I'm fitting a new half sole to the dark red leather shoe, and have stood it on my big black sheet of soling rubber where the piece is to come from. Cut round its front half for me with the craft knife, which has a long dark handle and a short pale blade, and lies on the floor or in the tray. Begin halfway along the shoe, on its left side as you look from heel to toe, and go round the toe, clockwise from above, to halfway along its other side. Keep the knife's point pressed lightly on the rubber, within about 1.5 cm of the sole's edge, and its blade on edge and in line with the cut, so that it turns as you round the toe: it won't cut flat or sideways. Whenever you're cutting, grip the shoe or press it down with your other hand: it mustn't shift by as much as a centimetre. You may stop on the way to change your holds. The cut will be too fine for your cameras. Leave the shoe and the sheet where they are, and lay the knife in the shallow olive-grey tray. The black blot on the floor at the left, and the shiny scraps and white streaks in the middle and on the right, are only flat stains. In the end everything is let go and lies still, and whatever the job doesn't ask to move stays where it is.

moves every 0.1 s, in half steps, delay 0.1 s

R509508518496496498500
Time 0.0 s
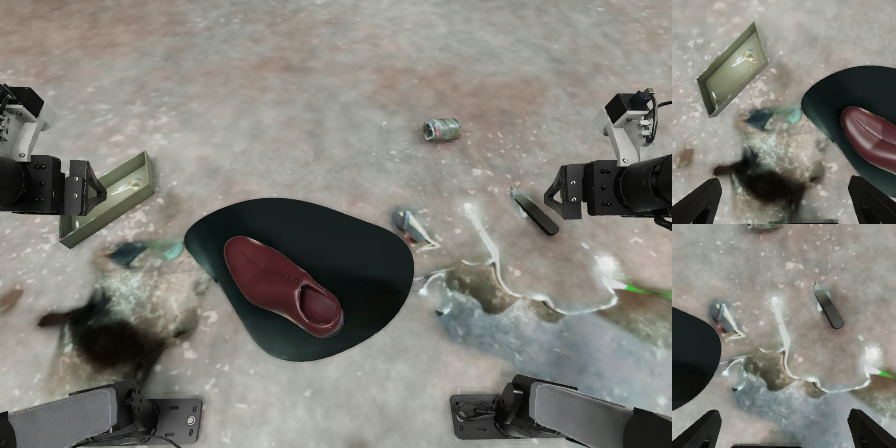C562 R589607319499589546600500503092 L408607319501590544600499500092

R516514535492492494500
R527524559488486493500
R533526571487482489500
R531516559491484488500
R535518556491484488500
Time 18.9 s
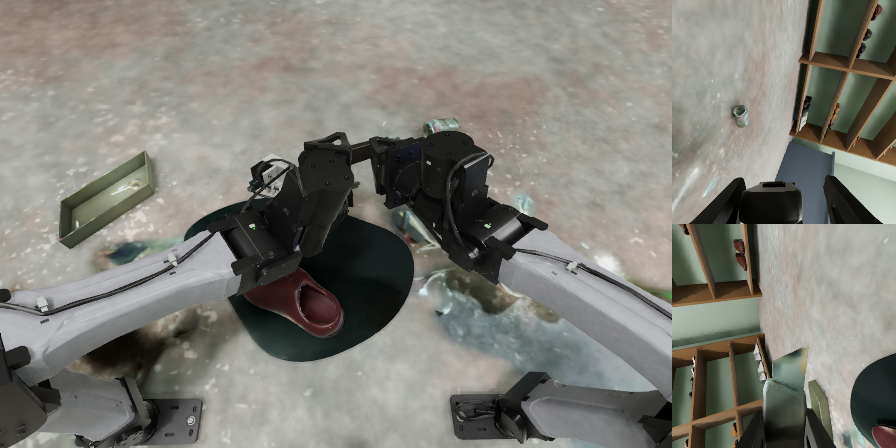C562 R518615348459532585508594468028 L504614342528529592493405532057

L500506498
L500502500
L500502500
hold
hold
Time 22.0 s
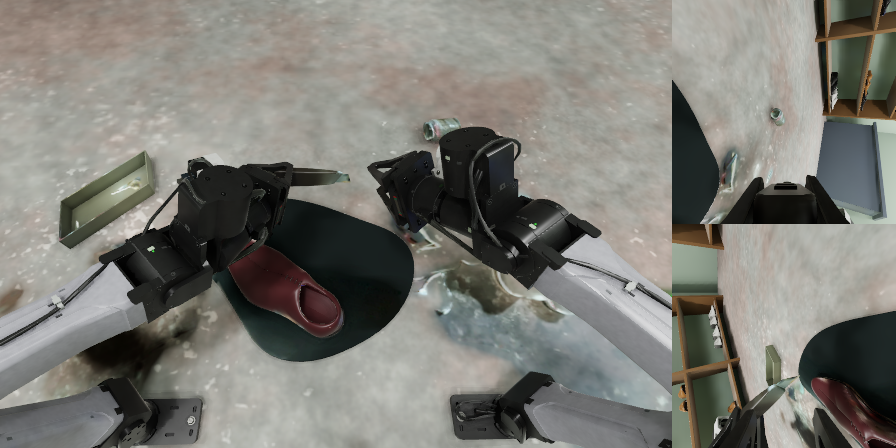C562 R517617333446555564543583465039 L480616332541537584529408527031

R450564464474458461492 L459506434514544543490
R442564457474456461488 L459512430516544545490
R442564455474456461491 L459514428518544545490
R444566453474458461488 L461518426520544545490
R446568450474458461492 L461520426522544543490
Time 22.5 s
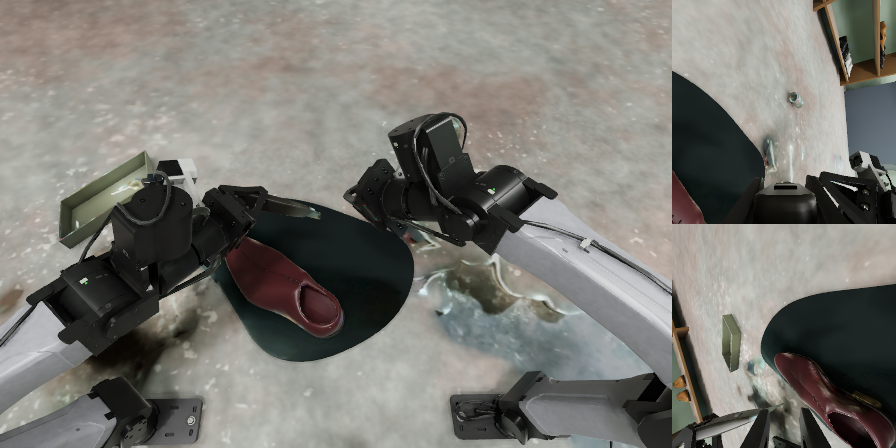C562 R508625328447572544566568468022 L471618323548541577552415512031

R447570446474460461489 L467528427522544543490
R449570444472460461493 L473532427524546543490
R451570442472462463488 L483540427524546543490
R455570442472462463491 L487546429524546543490
R459570440472464463500 L493552432524546541490
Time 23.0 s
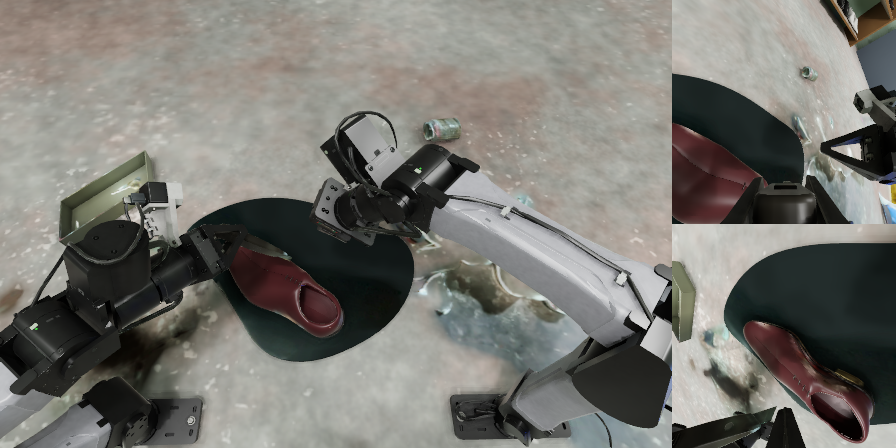C562 R495634320455586522584550479000 L463625311555545570571430489031

R461570438472464463500 L497556436524546541490
R480556451477474471500 L500538454517534529490
R488556453479478473500 L504534458517532525490
R492552458479480475500 L506530462517530521490
R488550461481480475500 L506534462517530519490
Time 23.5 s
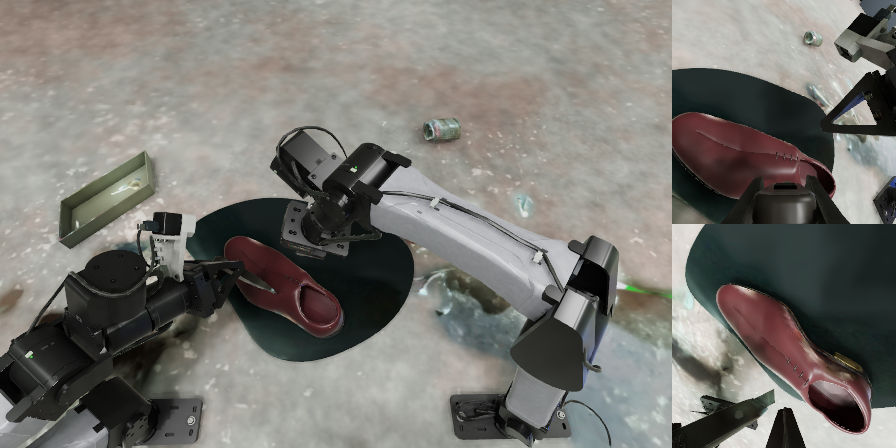C562 R487642313465593506593535490000 L461635303559550564579448468031

R488550463481482477500 L508526464513528517490
R498548464483486479500 L511520469511524514490
R503542470485490483500 L511516473510520510490
R505540474485492485500 L511516477508518506490
R501538476487492485500 L509510480508516504490
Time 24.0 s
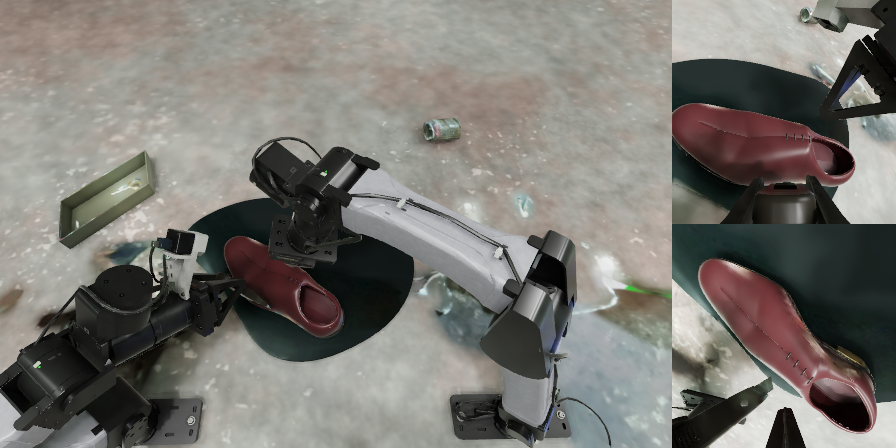C562 R484646309471596499596529496000 L461642299560554560580457458031

R499540476487492485500 L511504483508514504490
R499540476487492485500 L511502483510514502490
R501540476487492485500 L511504483510514502490
R505536480487494487500 L509498488510512500490
R507532482489494488500 L512488491510510500490
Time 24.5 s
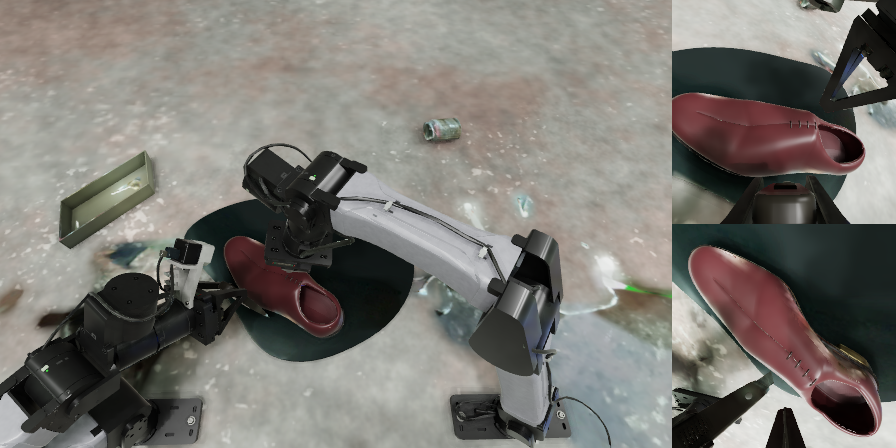C562 R482649307474596497597526498000 L461647297560556557580461455031

R507528484489496488500 L512482493510510498490
R507528484489496488500 L512480493510510496490
R507528484489496488500 L510480496510508496490
R507528484489496488500 L512480495508508496490
R507524486492498490500 L510484496508506496490
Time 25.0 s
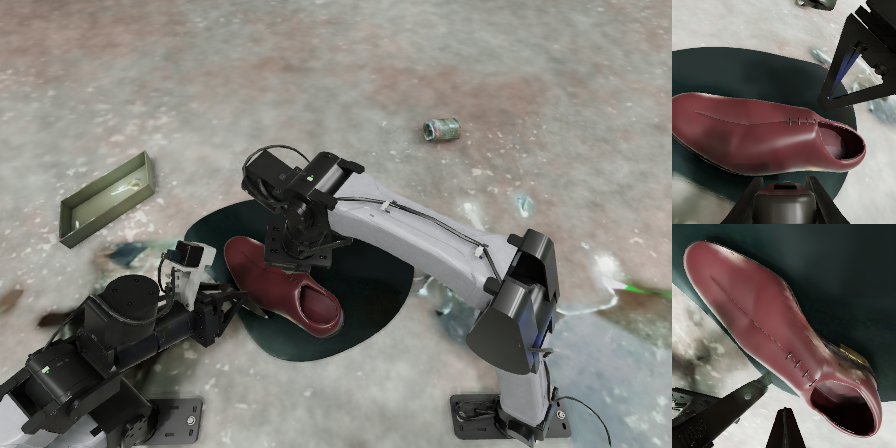C562 R482650307476597494597524499000 L461646296561555557579462453031

R505516488494498492500 L510486498506506498490
R504504494 L506488498504504498490
L504492500
L502494500
L502494502
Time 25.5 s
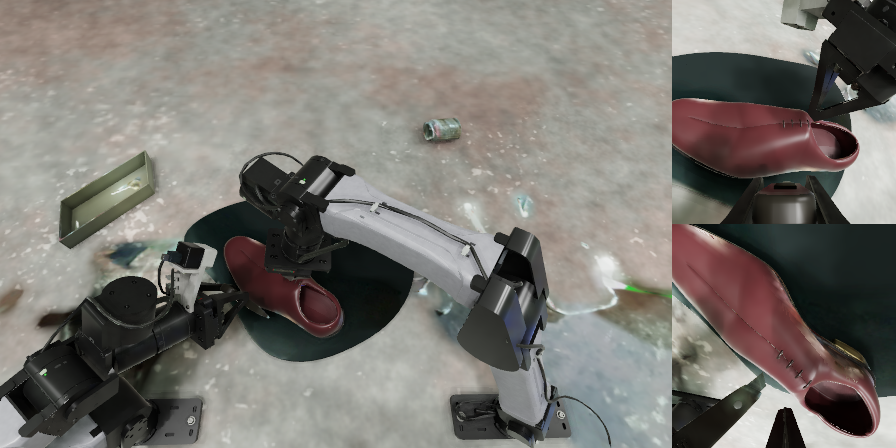C562 R483652305479597491598521499000 L462645296563554556578462450031

L500496502
L500494502
L500494502
L500496502
L500496502
L500494502
L500494502
L500494502
R494522502500504502500 L496500504
R490538504500506504500 L494504504502498500490
R490546504500506504500 L494508504
R488550507502506504500 L492516506500496502490
R484542509504506506500 L490520506
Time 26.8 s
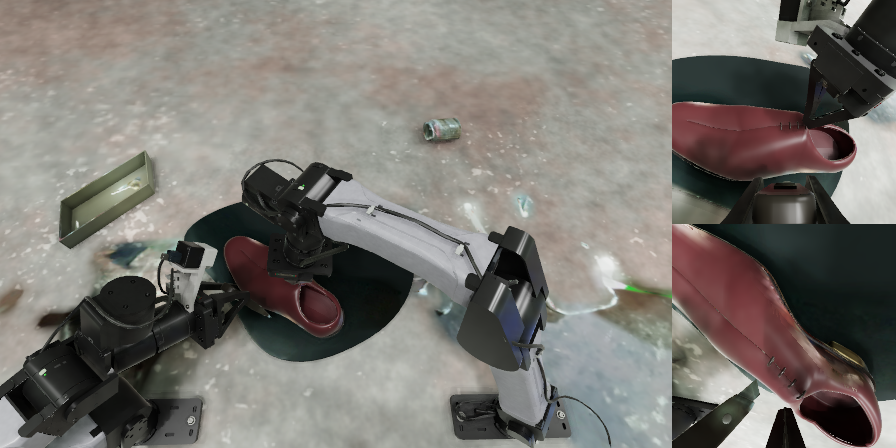C562 R484656305481598490598519499000 L463644296564552557577462449031

R484534509504506506500 L490524506
R490526504502502504500 L490528504496496504490
R496520500502498502500 L490532502494496504490
R498524498 L490532502494498504490
R500528498 L490534502494498504490
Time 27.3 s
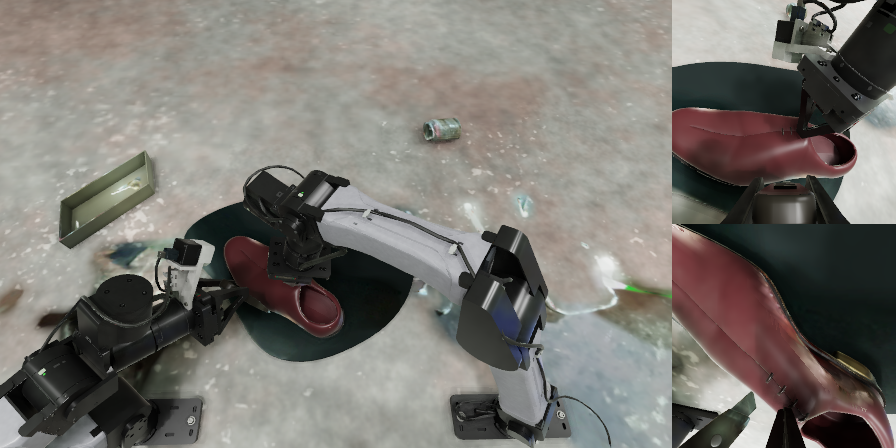C562 R483660305480597491598520499000 L462643297564551558577462449031

R500530500 L490534500494498504490
R498528500 L494536498492498506490
R502526498 L492536498492498506490
R504524498 L492538498492498506490
R506524498 L490538500492498506490
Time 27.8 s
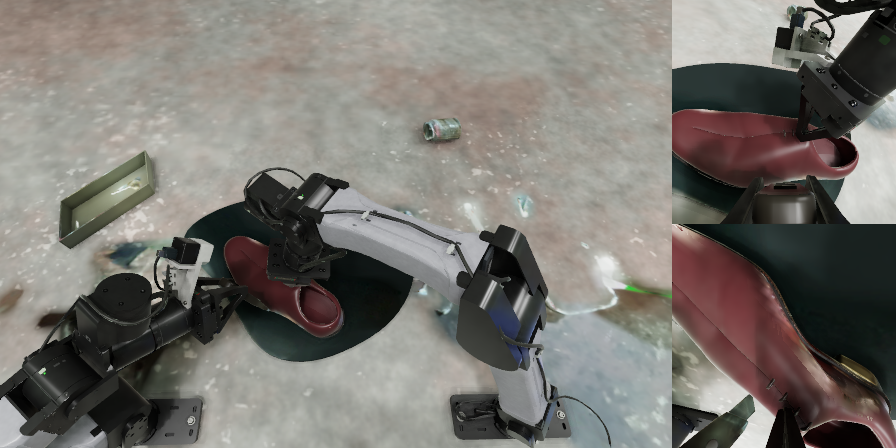C562 R483661305479597491598521499000 L462643298563550559577462449031

R506524498 L490538500492498506490
R506524498 L490540500492498506490
R506522498 L492540498492498504490
R506522498 L492540498492498504490
R506522498 L492538498492498504490
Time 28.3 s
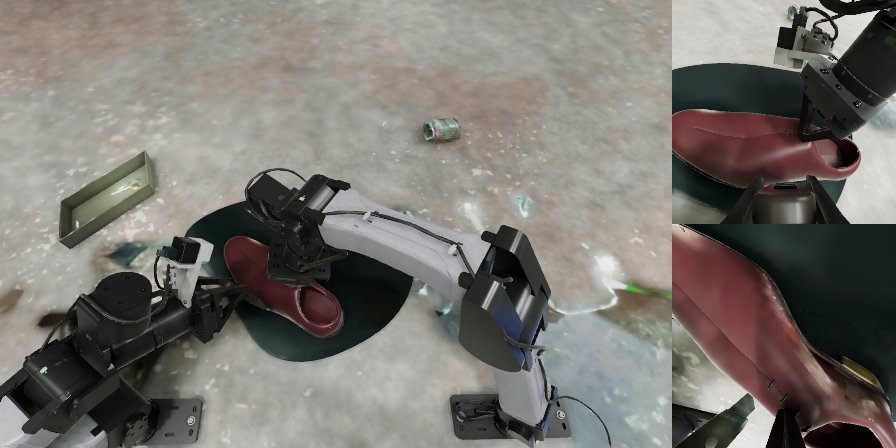C562 R483661305478597491597522499000 L462644298563550559577462449031

R506522498 L490538498492498506490
R506522498 L490538498492498506490
R506522498 L490538498492496506490
R506522498 L492530498494496504490
R506522498 L496516500
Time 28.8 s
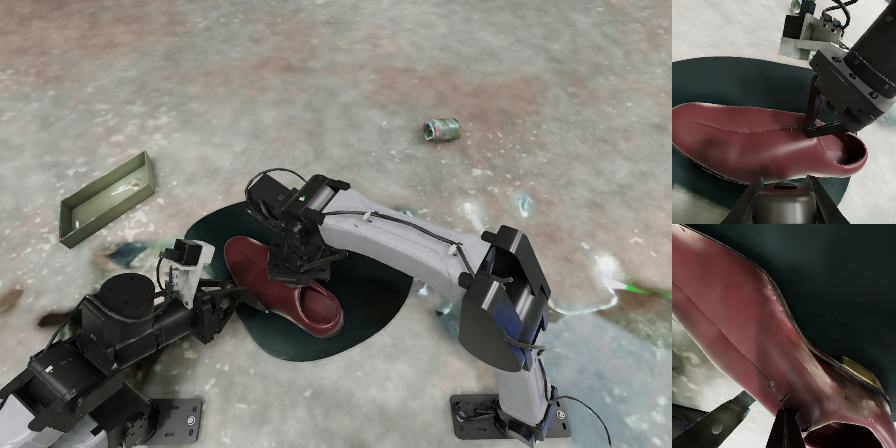C562 R483661305478597491597522499000 L461647298562553558578462450031

R506522498 L498506502
R506522498
R506522498
R506522498
R506522498
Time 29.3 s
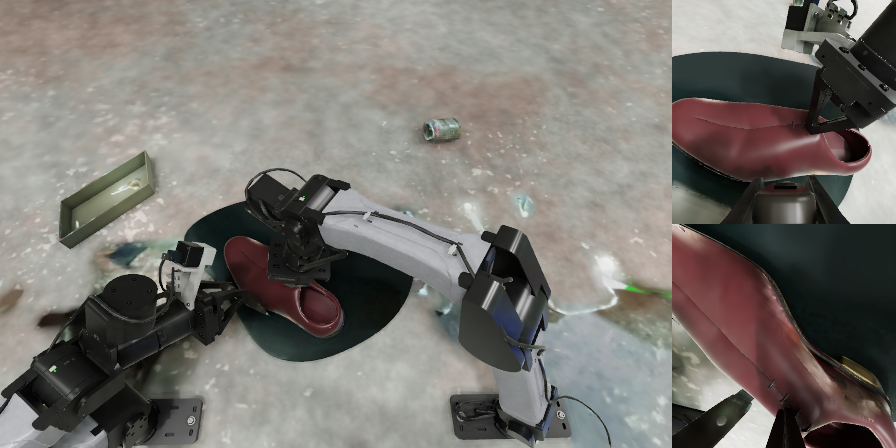C562 R483661305478597491597522499000 L461648298562553558578462451031

R506522498
R506522498
R506522498
R506522498
R506522498
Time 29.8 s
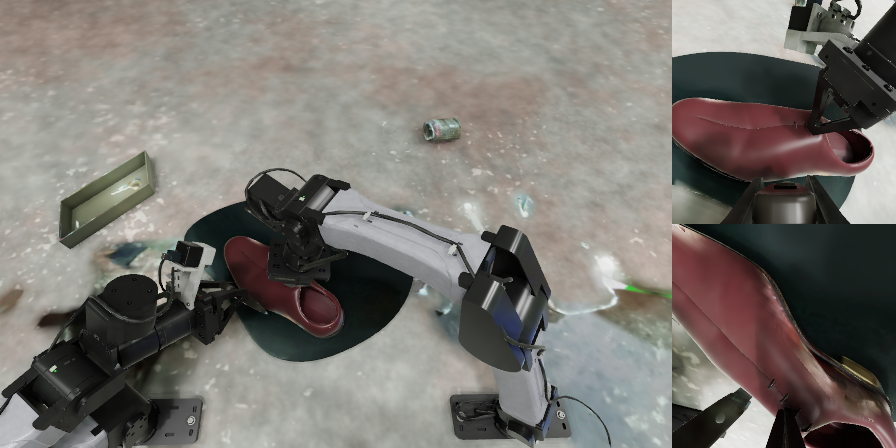C562 R483661305478597491597522499000 L461648298561553558579463451031

R506522498 L498504500
R506522498 L496508502500502500490
R506522498 L488522503496502504490
R506522498 L480534503494500508490
R506522498 L474540495491502512490
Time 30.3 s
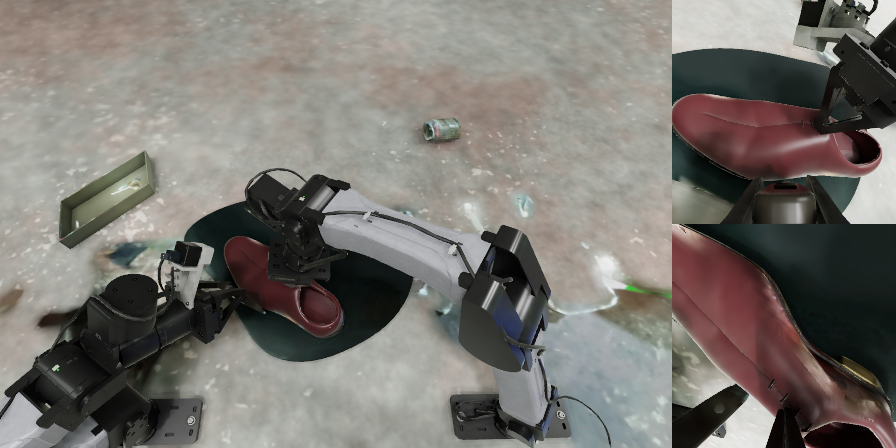C562 R483661305478597491597522499000 L458651299558556559581463455031

R506522498 L471544489489506515490
R506522498 L472530495494508510490
R506522498 L478516501500512506490
R506522498 L480504505502514504490
R506522498 L486494507504516502490
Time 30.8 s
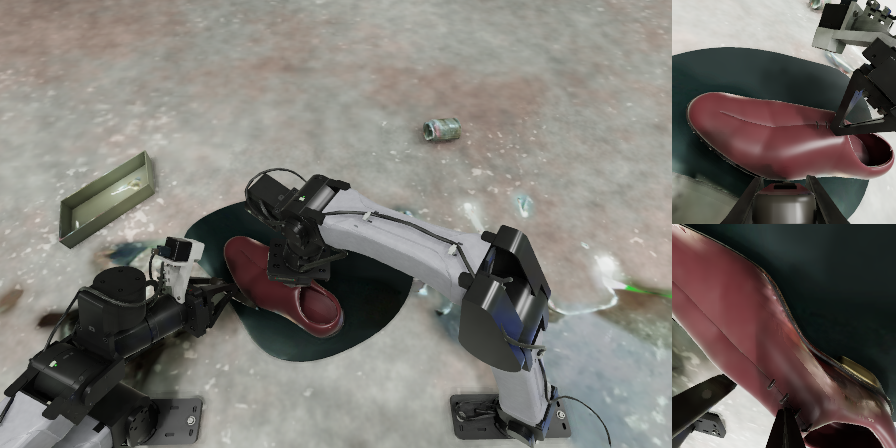C562 R483661305478597491597522499000 L454652302560554559580461455031

R506522498 L488492505506518500490
R506522498 L488492507508520502490
R506522498 L486494505506520502490
R506522498 L488496505504522500490
R506522498 L486500501500522500490
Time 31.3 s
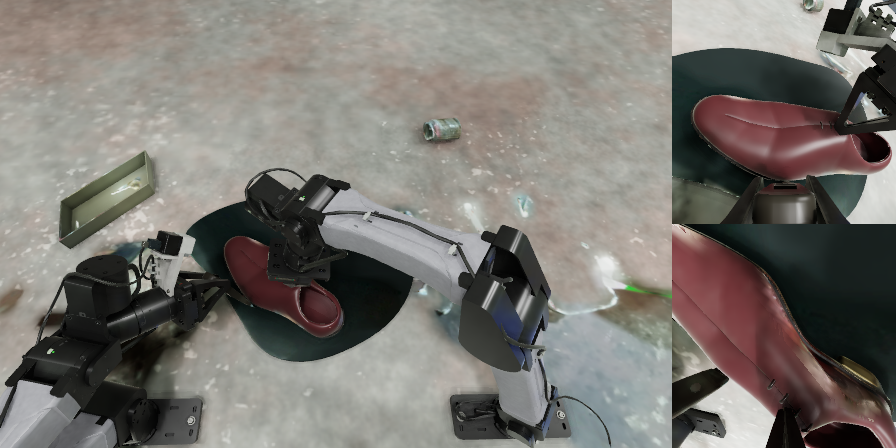C562 R483661305478597491597522499000 L451652304566552554575456451031

R506522498 L484506497496522500490
R506522498 L486504497498522500490
R506522498 L486504499498522500490
R506522498 L488502499498522500490
R506522498 L486502499498522500490
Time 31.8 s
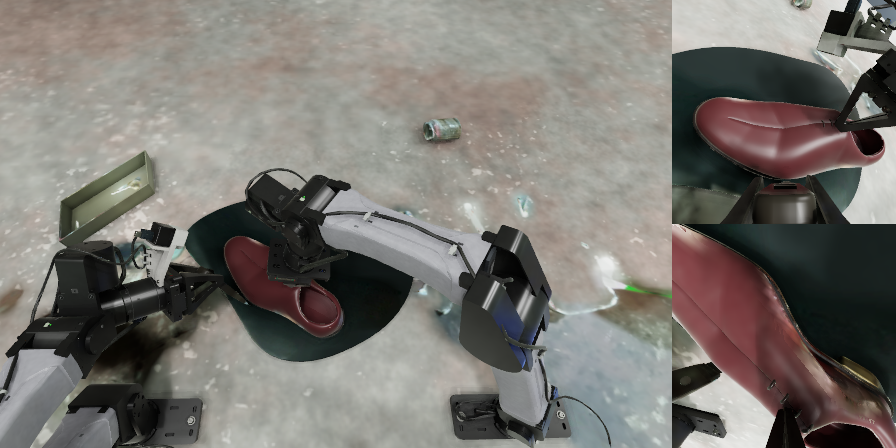C562 R482661305477597491597523499000 L449653306572550548569451447031

R506522496 L488502499500522502490
R508522496 L486504499500520502490
R508522496 L488504499500520502490
R508520496 L486504501498520500490
R508520496 L486502501498520500490
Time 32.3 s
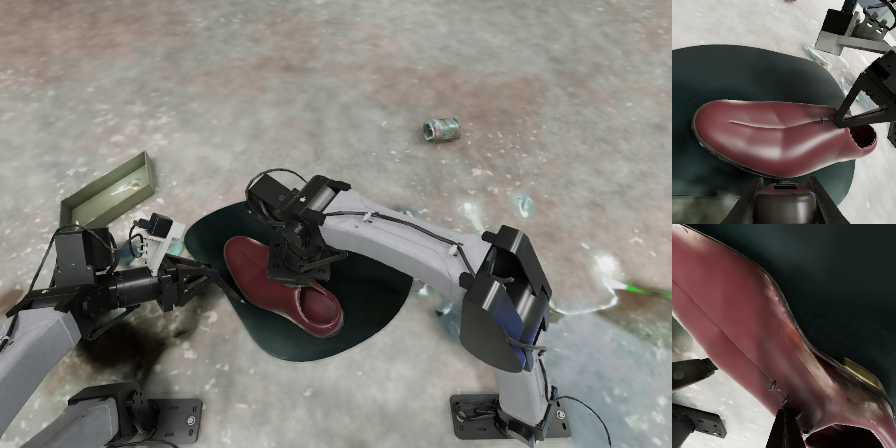C562 R482661305477597492597523499000 L447653309579548538561447441031

R508520496 L486500501498520500490
R508520496 L488498501500520500490
R508520496 L488498501500520500490
R508520496 L488496501500520498490
R508520496 L488496503500518498490
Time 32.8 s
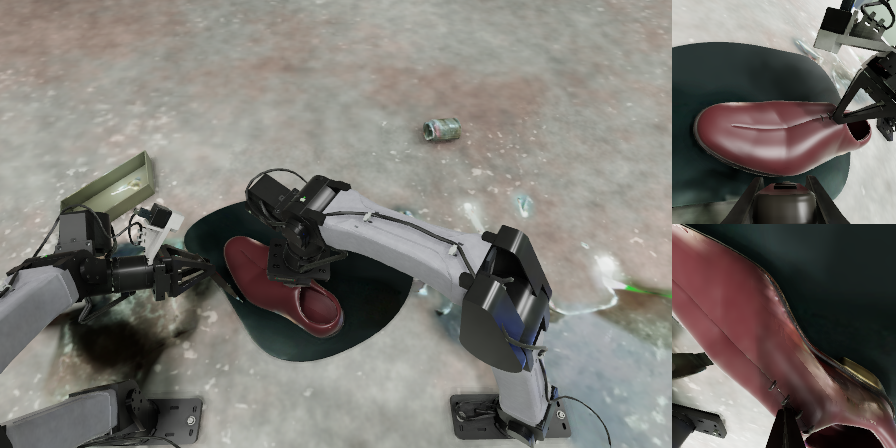C562 R482661305477597492597523499000 L445654312583547530554444437031

R508520496 L488494505500518498490
R508520496 L488492507500518496490
R508520496 L484492509498518498490
R508520496 L484492509498518498490
R508520496 L482494507498518500490
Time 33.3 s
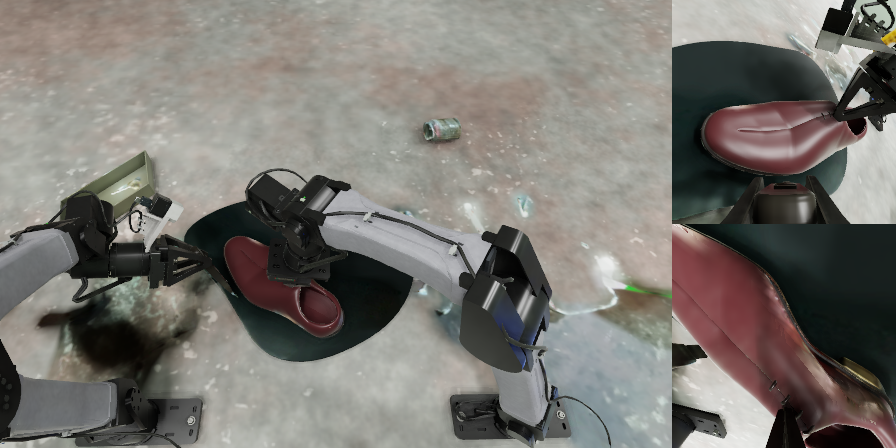C562 R482661305477597492597523499000 L443654316587546520547441434031

R508520496 L482498505496518502490
R508520496 L482496507496516502490
R508520496 L482494507496516500490
R508520496 L484494509496516500490
R508520496 L486492511498518498490
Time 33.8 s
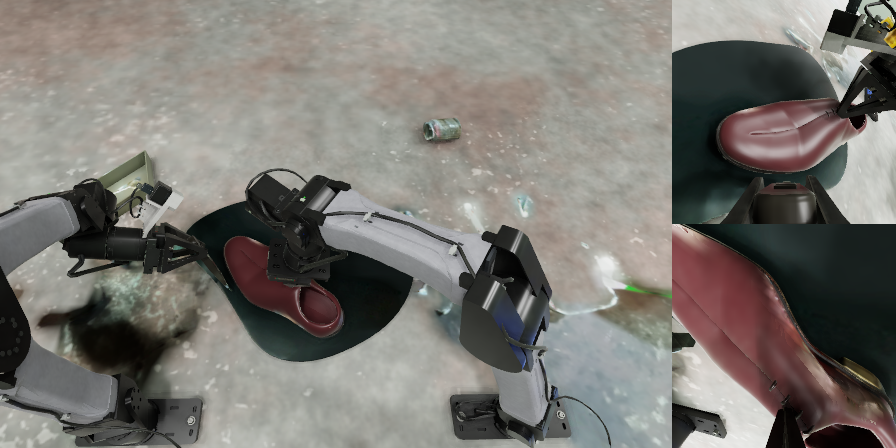C562 R482661305477597492597523499000 L441655320588546513542440432031

R508520496 L492492510498518498490
R508520496 L494490510500520498490
R508520496 L495490512500518500490
R508520496 L495488514498516500490
R508520496 L495490512498514498490
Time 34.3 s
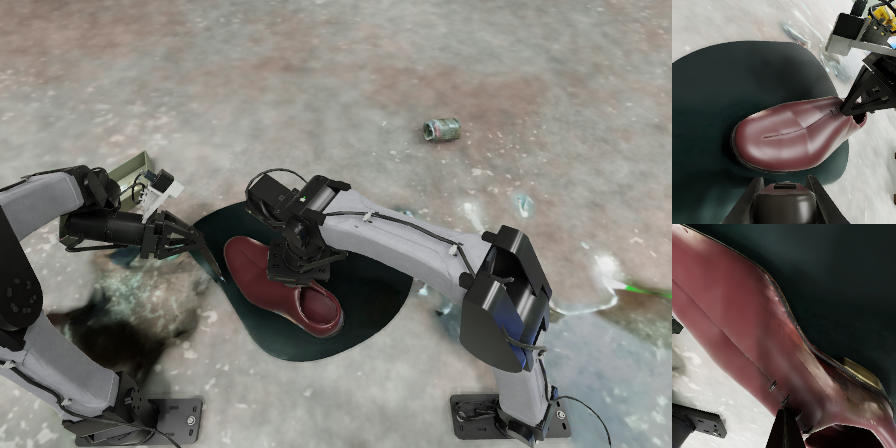C562 R482661305477597492597523499000 L439655325588547506537440429031

R508520496 L495490512496514498490
R508520496 L496490510494514498490
R508520496 L499488512494516498490
R508520496 L500488510494516498490
R508520496 L502488508492518498490
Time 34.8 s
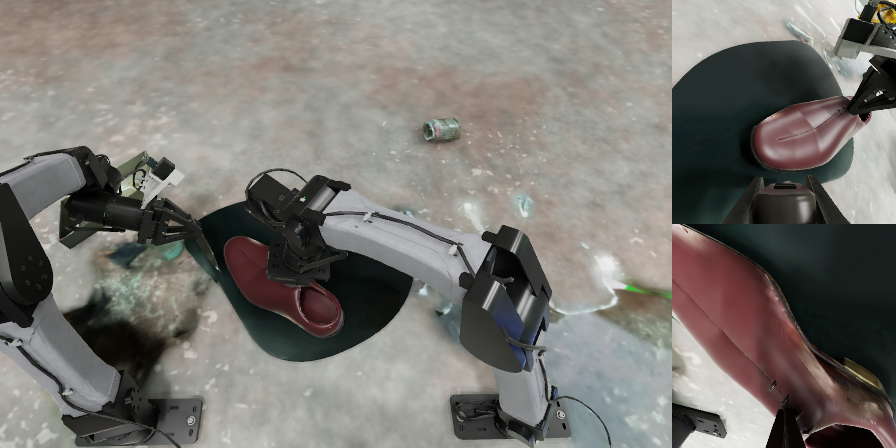C562 R482661305477597492597523499000 L437654332587550501534440427031

R508520496 L506488506490518498490
R508520496 L508488504490520498490
R508520496 L510486508492518502490
R508520496 L511484512494516504490
R508520496 L509480518502510510490
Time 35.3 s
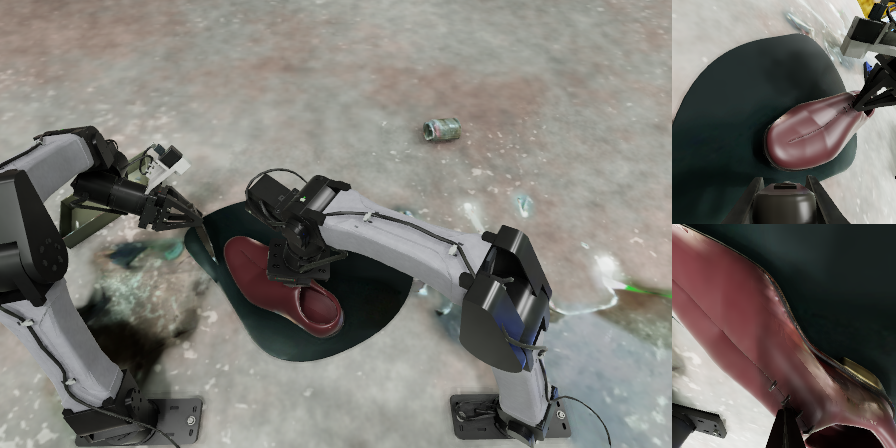C562 R482661305477597492597523499000 L437654337584553494531442425031

R508520496 L507476522509506512490
R508520496 L508484510503500512490
R508520496 L508488508501498514490
R508520496 L506482496490496506490
R508520496 L501476486482498497490
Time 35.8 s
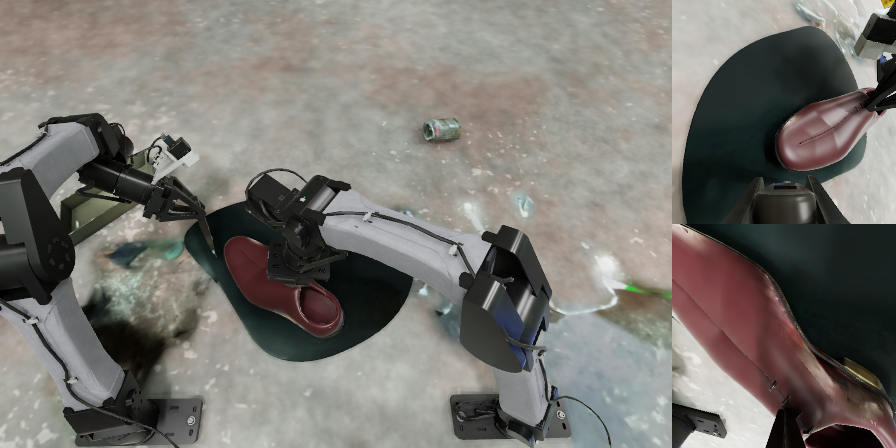C562 R482661305477597492597523499000 L438654340579561493536445425031

R508520496 L497464488486498495490
R508520496 L498454492490500492490
R508520496 L496446492496500490490
R508520496 L492438492500498490490
R508520496 L491448488496498490490
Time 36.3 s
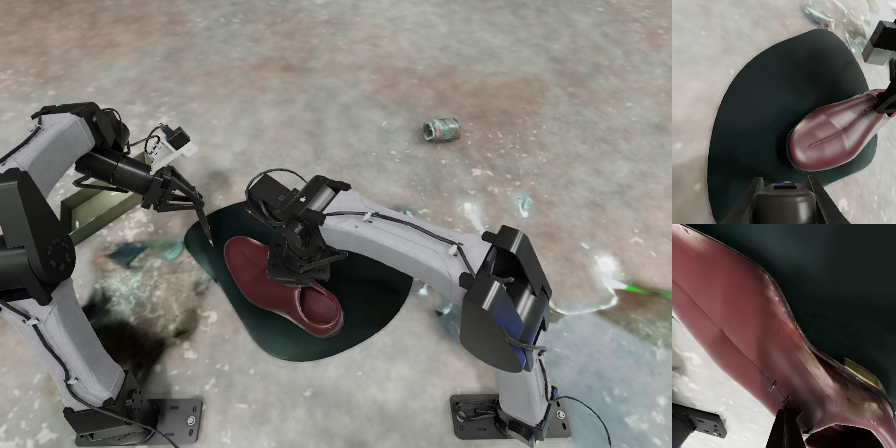C562 R482661305477597492597523499000 L436651345577564498537452421031

R508520496 L495454486493500488490
R508520496 L499460484493500488490
R508520496 L501464482491500488490
R508520496 L499468482489500486490
R508520496 L499468482489500486490
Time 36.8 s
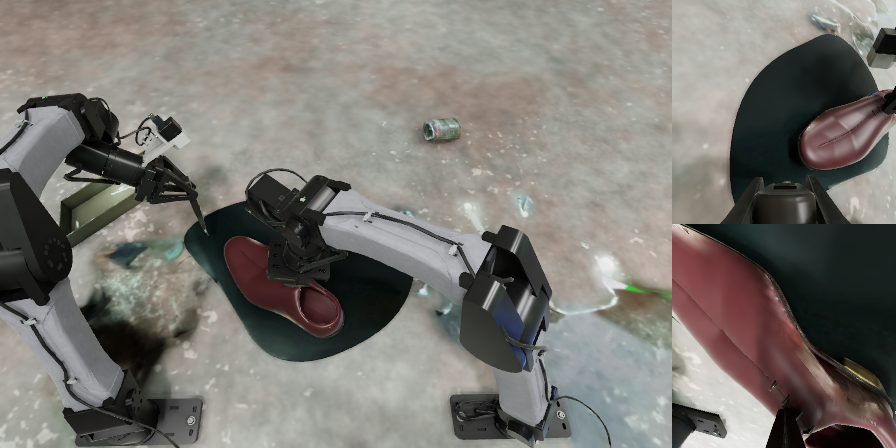C562 R482661305477597492597523499000 L434647348576565503538458418031

R508520496 L503472480487500487490
R508520496 L507480472483500487490
R508520496 L511482469481500485490
R508520496 L511482469481500485490
R508520496 L509482470481500485490
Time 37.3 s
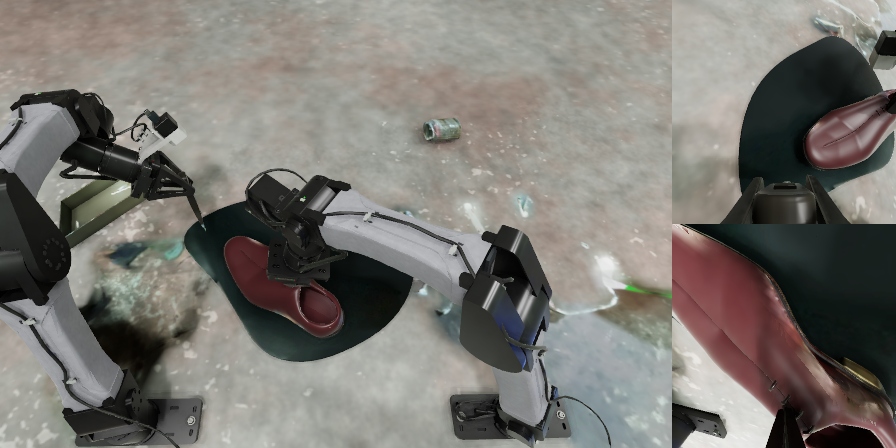C562 R482661305477597492597523499000 L433646349576565505538461416031

R508520496 L511482471481500485490
R508520496 L511482471481500487490
R508520496 L513484473483500489490
R508520496 L511486475484500491490
R508520496 L507490482488498495490
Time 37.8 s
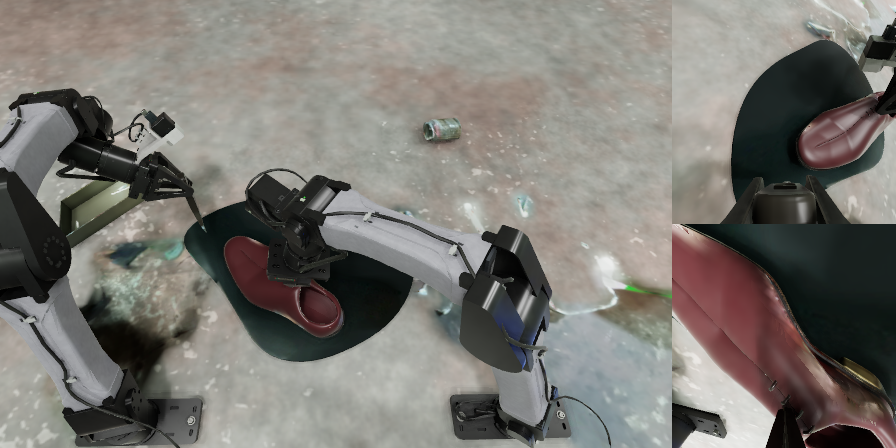C562 R482661305477597492597523499000 L433645347579561502536456418031

R508520496 L505494486490498496490
R508520496 L502498492494500498490
R508520496 L502500494
R508520496
R508520496
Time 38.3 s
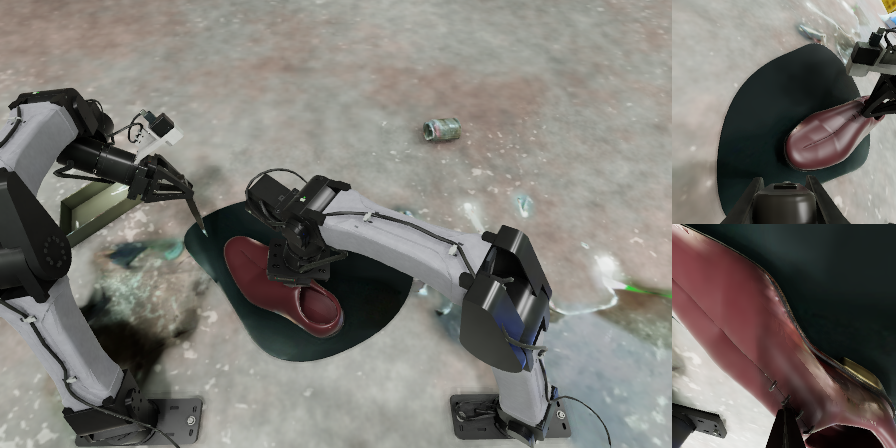C562 R482661305477597492597523499000 L434644346580560499535452420031

R508520496
R508520496
R510496494498500494500
R512472493496500492500
R514456501496502492500
R520444507498504492500
R520432507500504496500
R522426505
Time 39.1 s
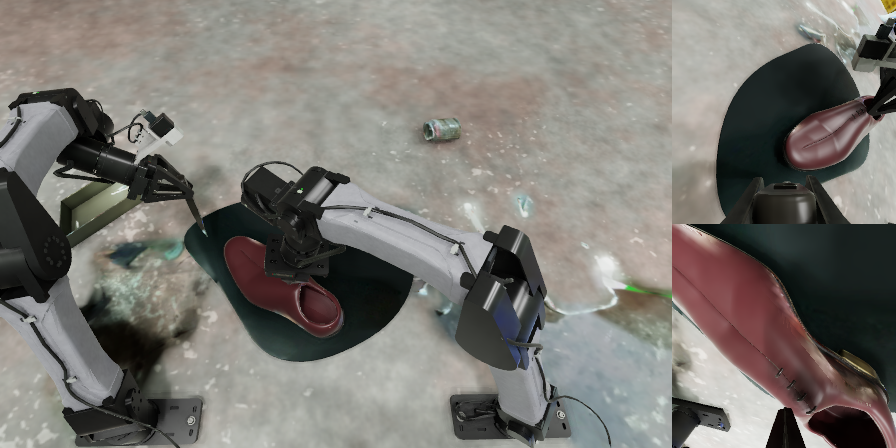C562 R482657305478597491598522499000 L434644346580560499535452420031

R518424505506490506500 L510492508510500504490
R516426507513476513500 L523482513520502503490
R525438511517468519500 L537478516528504505490
R531430519521464525500 L549470516534504502490
R529424525526462533500 L557460513538504500490
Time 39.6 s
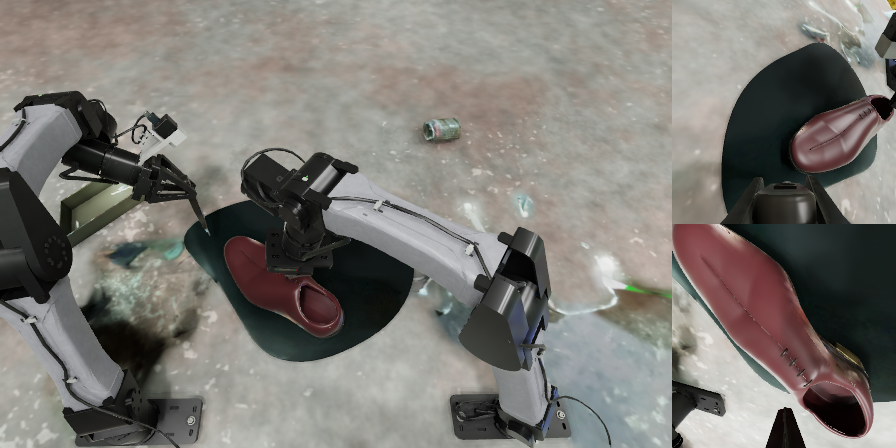C562 R486650305477597491596524513000 L437645347579561501534457417031

R519422531530460539500 L559454513540504498490
R513428531530458543500 L558452507536504496490
R511434530532458545500 L560454503532504495490
R513436531532458547514 L562454493526506493490
R515436531532458547509 L563452487524506491490
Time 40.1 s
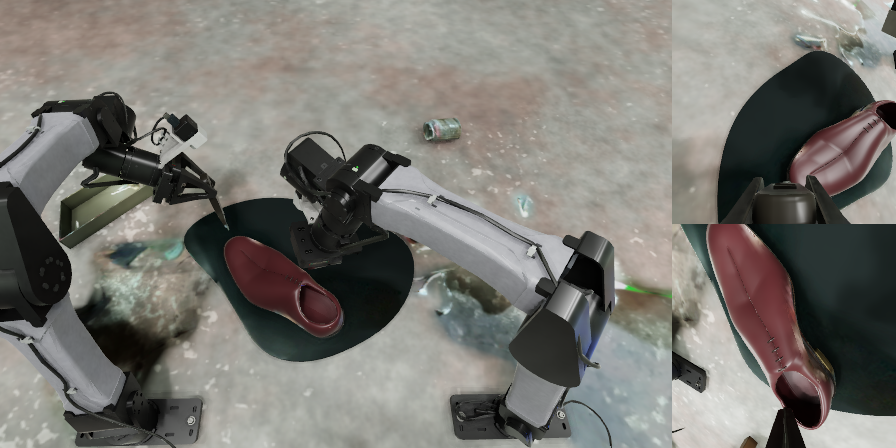C562 R493645309464593493586536537003 L447642345580559506530468410031

R513434531534458550512 L565450479520506489490
R515436529536458550500 L567450471518506489490
R517440523536458550512 L571450467516506489490
R515440521538458552508 L572450465516506489490
R515442519538458552512 L572452465518506489490
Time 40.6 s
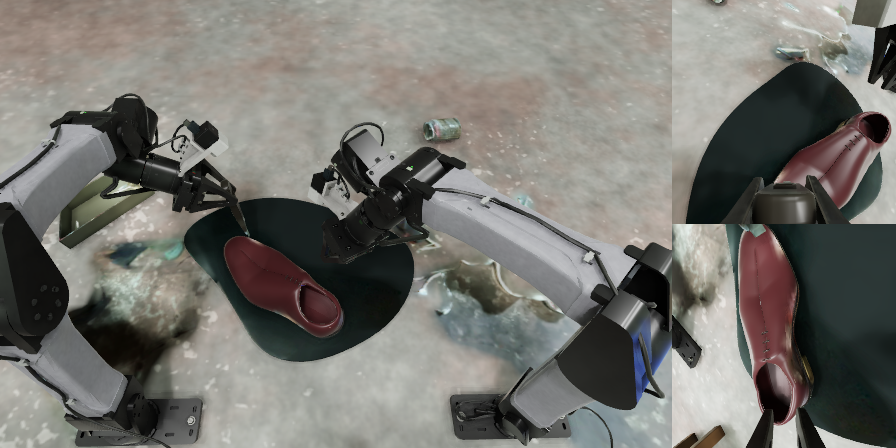C562 R501644312447585494567546559022 L459639338583556502524469408031

R513444517540458552508 L573452467520504489490
R511444514541458554512 L571454467524504489490
R510446510543460554508 L573452469525504487490
R506448506545460554512 L569450471527502485490
R504448504545460554509 L569450473527502483490
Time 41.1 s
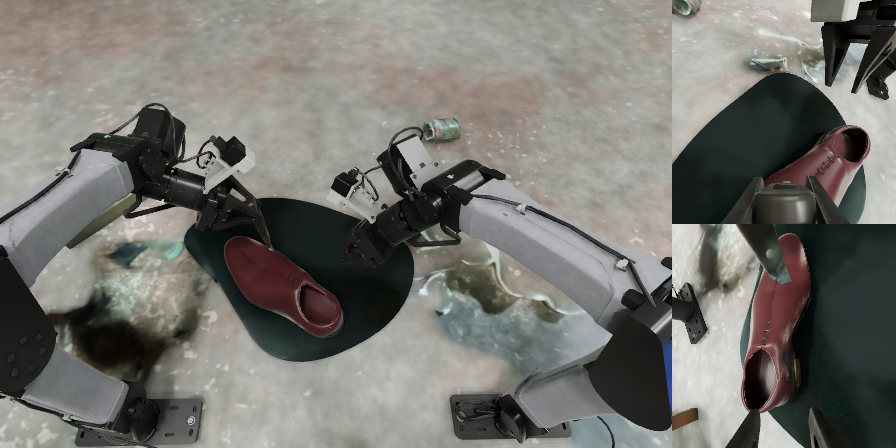C562 R507645312432572491542549576040 L472636328585553500518471406031

R498446502547462556512 L565448475525500481490
R498448500547462556508 L563446477525500481490
R496448496549464556500 L561446475523500479490
R494446496549466556500 L559444473523500477490
R490446496546470552500 L555444473521500477490
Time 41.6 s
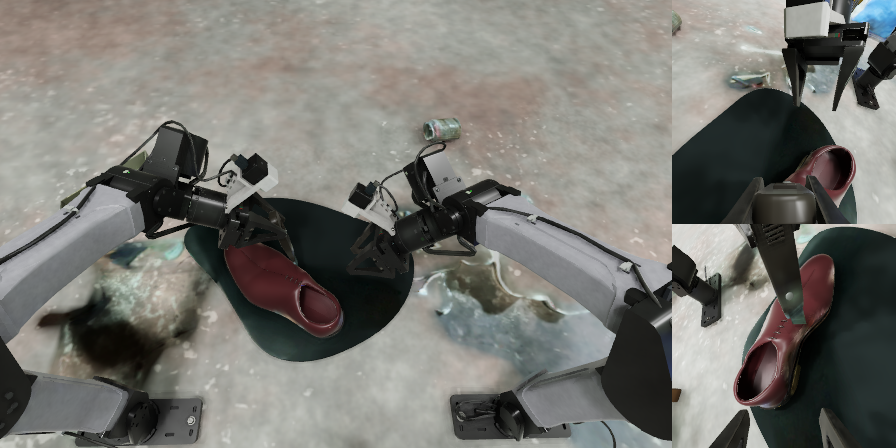C562 R509647310420558487517544588052 L481635320587548500515473405031

R488444497544474548500 L551444478521500477490
R488444499540478544500 L543444484521500477490
R490446500534482538500 L538446490521500479490
R490446504530486533500 L532448493521500481490
R490448504523490527500 L528448493521500481490
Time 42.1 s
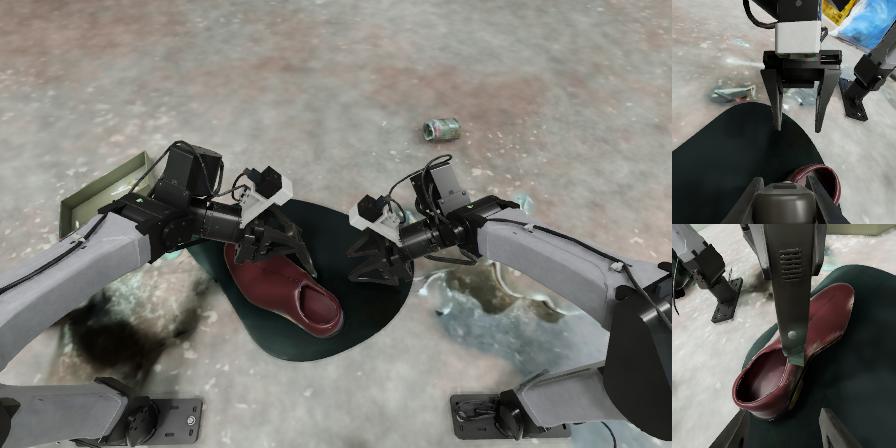C562 R508646309412545483497531595052 L489633314591542499512472405031

R490454502519492523500 L524450491521500483490
R492460500517494519500 L524450491521500483490
R492462500515494519500 L524450491521500483490
R492462500515496517500 L524452491521498483490
R492460502515496517500 L520452495521498485490
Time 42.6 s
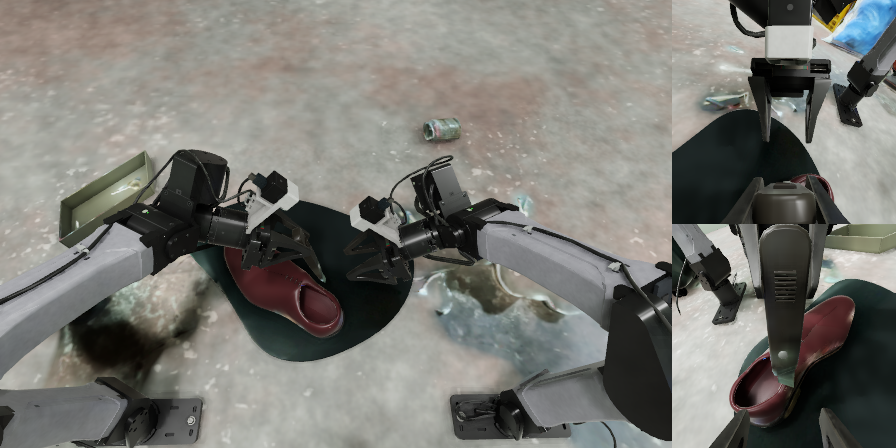C562 R507646309411542483494527596052 L492632311592539497510471405031

R494462502513496515500 L514452501521498485490
R494460500511496516500 L510452506521496487490
R494460500511496516500 L508456506521496487490
R494460500511496516500 L508458506522498489490
R496464500509498512500 L508458506522498489490
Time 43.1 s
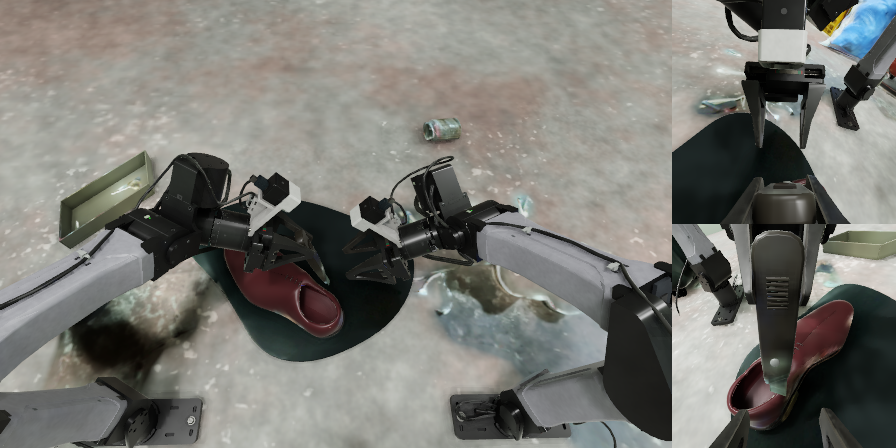C562 R507644309410539483493524597052 L492631311593537498510471405031

R498472500506498510500 L508460508522498489490
R500484500 L508470508518498491490
R500496500 L506484510514498495490
L504494510508498498490
L500498510
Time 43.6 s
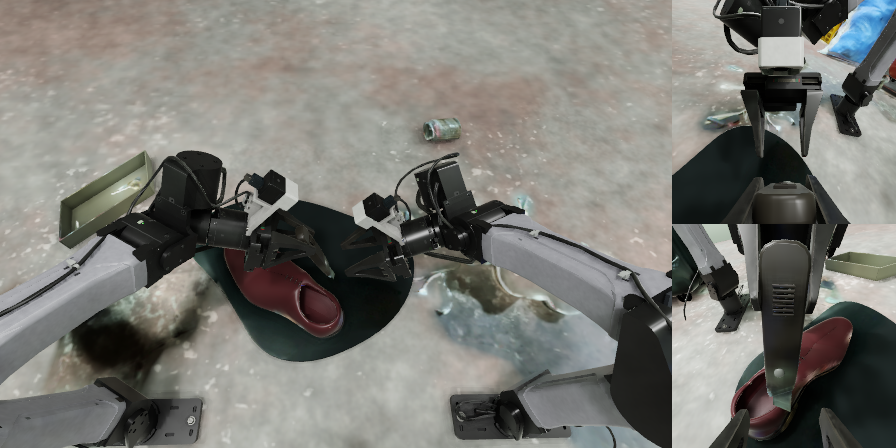C562 R506641309408535483490520597052 L493626311594533500508477403031

L500500506
L500504504
L500504502
L500504502
L500504500
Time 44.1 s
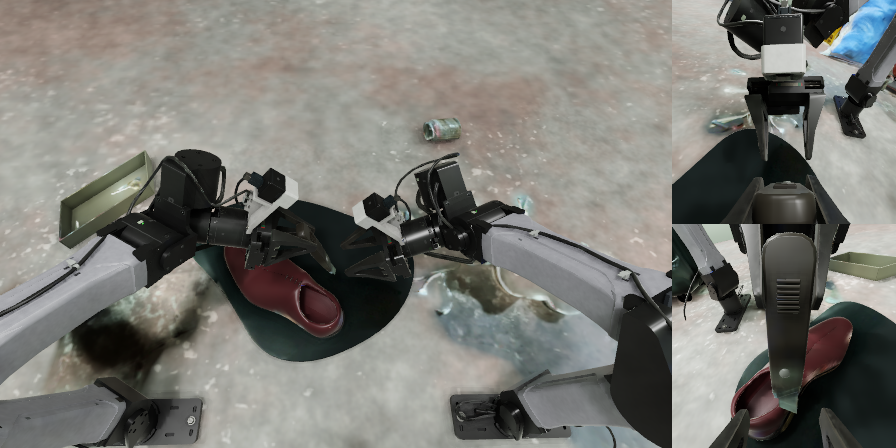C562 R506641309408535483490520597052 L494626311595533502509480402031

L500504500
L500504500
L500504500
L500504500
hold
R484514511500504490500 L500504500
R469524519501506482500 L500504500
R469524521501506482500
R467530518501504486500
R471534513500506490500
R472532509500504492500
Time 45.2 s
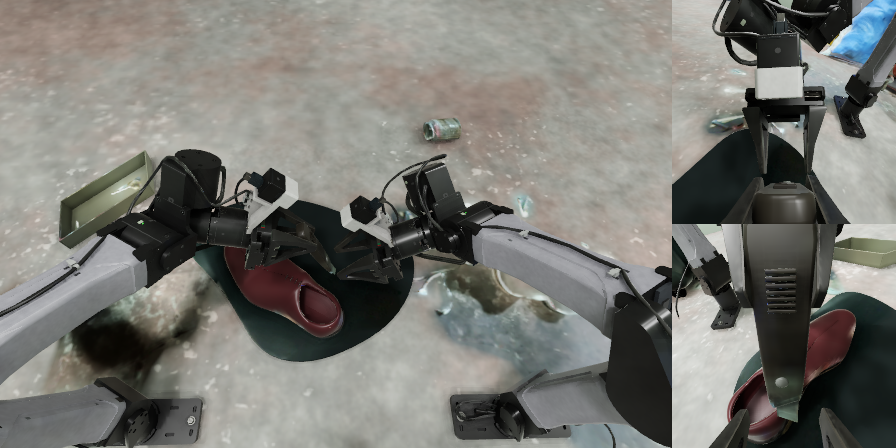C562 R502644308410541484493522597052 L494626311594533502509480403031

R472512501502502500500
R474494495504498506500
R476496497504498504500
R478496499
R484498503
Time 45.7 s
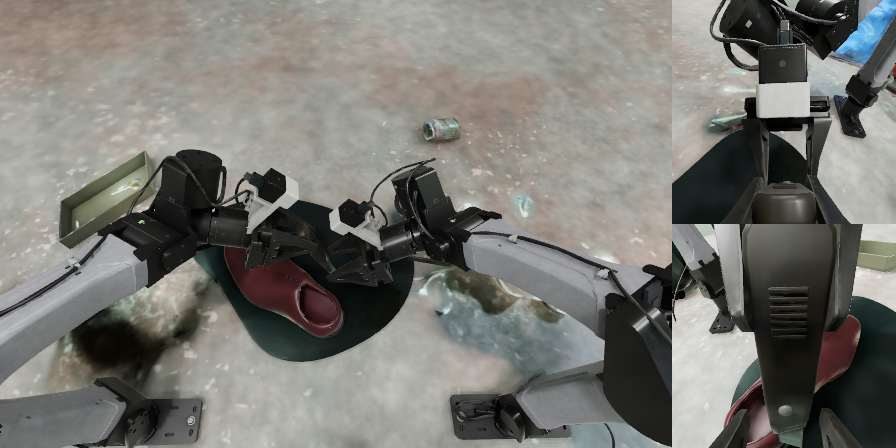C562 R498643307410540483491522597052 L494626311594533502509479403031

R490500504
R492502506
R492502506
R492502504
R494504504
